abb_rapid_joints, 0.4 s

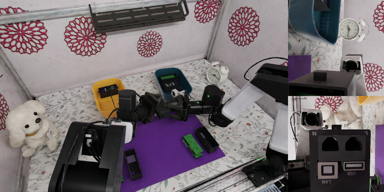R joints 29 108 33 76 -43 92, 317 -6 136, 33 94 -2, -3 -1 -100, 41. L joints -28 94 45 29 34 -70, 349 21 147, 43 -85 -30, 1 -33 95, 68. Camera -80 239 651, 67 -25 -69, -36 -93 0
T_ROB_R: MoveAbsJ [28.7,108.5,33.2,75.6,-42.7,91.8], vmax, fine, tool0;
T_ROB_R: g_MoveTo 41.1;
T_ROB_L: MoveAbsJ [-27.6,94.2,45.4,29.3,34.4,-70.2], vmax, fine, tool0;
T_ROB_L: g_MoveTo 68.2;

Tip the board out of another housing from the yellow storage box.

T_ROB_R: MoveAbsJ [28.3,107.9,32.7,76.1,-43.6,91.1], vmax, fine, tool0;
T_ROB_R: g_MoveTo 0.0;
T_ROB_L: MoveAbsJ [-24.1,89.1,41.4,24.2,39.8,-66.5], vmax, fine, tool0;
T_ROB_L: g_MoveTo 68.5;
